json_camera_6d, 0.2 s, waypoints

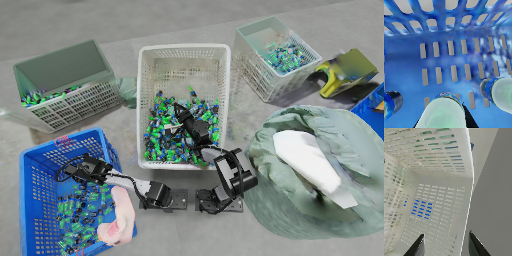R -65 -96 920, -55 -77 33, -23 -23 -94, 44. L -624 260 1280, -17 -4 98, 95 -25 16, 30. Camera 1304, 2 -50 -87
{"right": {"position": [-0.065, -0.096, 0.920], "rotation": [-0.805, 0.591, 0.053, -0.234, -0.233, -0.944], "gripper": 0.044}, "left": {"position": [-0.624, 0.260, 1.280], "rotation": [-0.244, -0.966, -0.084, 0.954, -0.254, 0.157], "gripper": 0.030}}

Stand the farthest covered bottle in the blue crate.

{"right": {"position": [-0.065, -0.096, 0.920], "rotation": [-0.804, 0.592, 0.053, -0.233, -0.233, -0.944], "gripper": 0.045}, "left": {"position": [-0.622, 0.267, 1.289], "rotation": [-0.246, -0.966, -0.081, 0.955, -0.256, 0.153], "gripper": 0.020}}
